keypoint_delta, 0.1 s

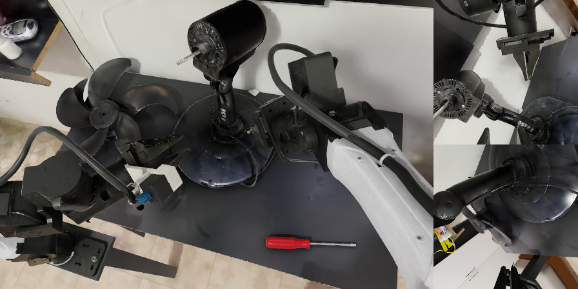R 6 528 292, -53 74 42, 32 63 -71, 3. L -126 449 226, 80 18 57, 26 76 -60, 23. Camera 781, -12 89 44, 99 14 0

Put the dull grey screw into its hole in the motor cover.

R458454482467471492463469501 L500500500499497503501504497
